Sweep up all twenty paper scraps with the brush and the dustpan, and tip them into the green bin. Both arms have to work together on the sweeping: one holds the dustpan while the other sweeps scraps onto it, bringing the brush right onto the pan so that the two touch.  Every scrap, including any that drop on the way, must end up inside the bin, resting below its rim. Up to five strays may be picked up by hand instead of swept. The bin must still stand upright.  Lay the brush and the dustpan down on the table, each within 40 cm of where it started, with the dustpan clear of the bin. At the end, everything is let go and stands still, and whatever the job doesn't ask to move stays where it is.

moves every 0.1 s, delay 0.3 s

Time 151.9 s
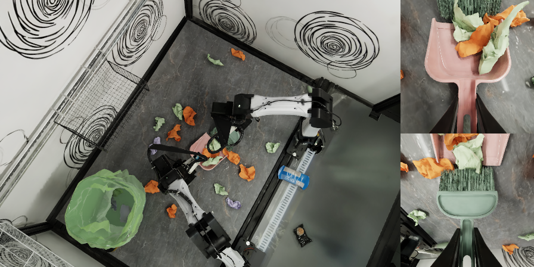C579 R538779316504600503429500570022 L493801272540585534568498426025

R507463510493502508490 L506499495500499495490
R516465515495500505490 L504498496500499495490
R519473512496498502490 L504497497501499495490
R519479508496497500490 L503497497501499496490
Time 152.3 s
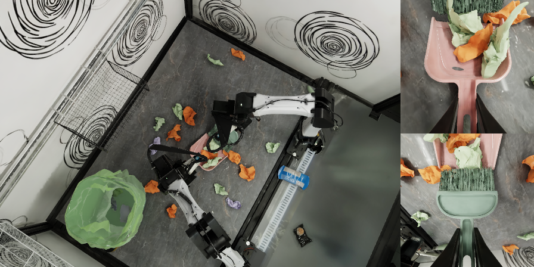C579 R537776316500600500430500572022 L493801272541585534568497426025

R516482507496497500490 L503496498501500496490
R515483506497497500490 L503496498502500496490
R513483506497497500490 L503496498502500496490
R511484503497497501490 L504495498502500496490
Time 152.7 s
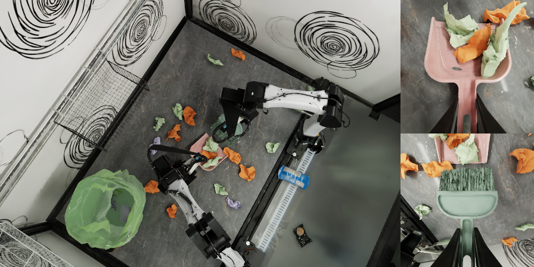C579 R541768321495600498432498574022 L493801272541584534568497427025

R509485503497498501490 L503495499502500496490
R507487501498498501490 L503495499502500496490
R504492499498498500490 L501496498501499497490
R501496498498498499490 L500497497
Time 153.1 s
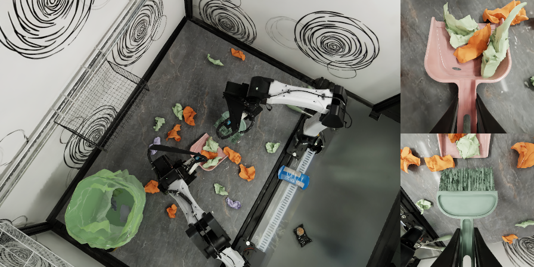C579 R544766324496600497432499573022 L493801272541584534568497427025

R500498499498499498490 L499498497500499498490
L499498497
L499498497
R501498499 L499498497
R501498499 L499498497
R501499499 L499498497
L499498498
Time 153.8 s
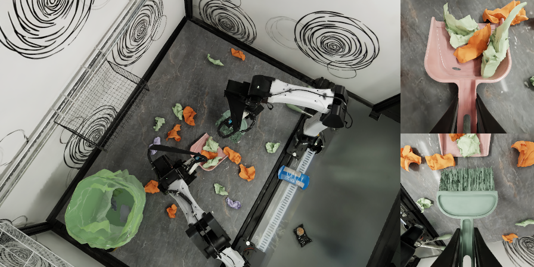C579 R545765325496600497432500573022 L493801272541584534568497427025

L499498499
hold
L500498502
R501499499 L500498502
